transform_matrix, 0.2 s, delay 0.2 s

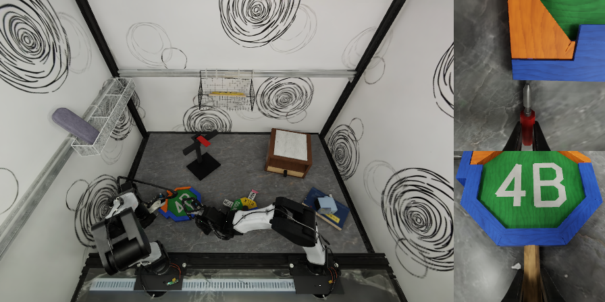R 188 161 17, 42 54 -73, 79 -61 0, 16. L 171 400 18, 3 -1 -100, -61 -79 -1, 13. Camera -137 52 894, 64 -1 -77, 0 -100 1
right matrix: 0.448 0.791 0.417 0.188 0.575 -0.612 0.543 0.161 0.684 -0.004 -0.729 0.017; gripper: 0.016
left matrix: 0.793 -0.609 0.027 0.171 -0.609 -0.793 -0.010 0.400 0.027 -0.008 -1.000 0.018; gripper: 0.013

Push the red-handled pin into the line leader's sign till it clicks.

right matrix: 0.448 0.791 0.417 0.188 0.575 -0.612 0.543 0.161 0.685 -0.004 -0.729 0.017; gripper: 0.000
left matrix: 0.788 -0.614 0.033 0.175 -0.614 -0.789 -0.023 0.394 0.041 -0.002 -0.999 0.020; gripper: 0.010
